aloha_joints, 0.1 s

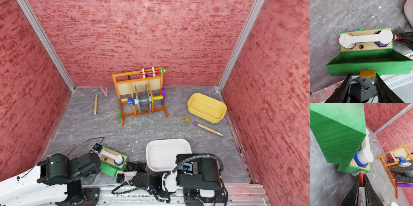R joints 85 103 26 51 36 -33, 129 70 65, 64 68 -35, 66 -27 70, 11. L joints -67 38 41 -77 -17 -38, 94 217 129, 36 -11 -92, -43 -90 -6, 50. Camera -131 -60 883, 63 -1 -77, -1 -100 0
[-1.162, 0.671, 0.708, -1.337, -0.299, -0.662, 0.54, 1.488, 1.789, 0.460, 0.896, 0.626, -0.571, 0.12]

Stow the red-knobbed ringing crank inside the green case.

[-1.182, 0.675, 0.760, -1.316, -0.321, -0.695, 0.54, 1.483, 1.792, 0.450, 0.863, 0.613, -0.575, 0.00]
